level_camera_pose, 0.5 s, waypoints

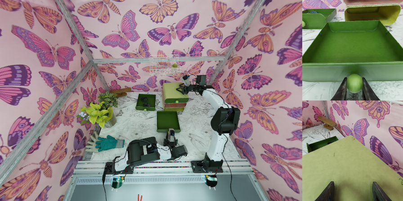R 239 558 608, -73 42 54, 59 -2 81, 59. L 136 766 275, 2 33 94, 100 3 -3, 23. Camera 797, -1 77 64, 100 2 0
R560640402427542554559498581059 L534692319502533594600503497023

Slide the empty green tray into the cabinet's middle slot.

R560642401428546552559501581060 L544674310512534593598508485000
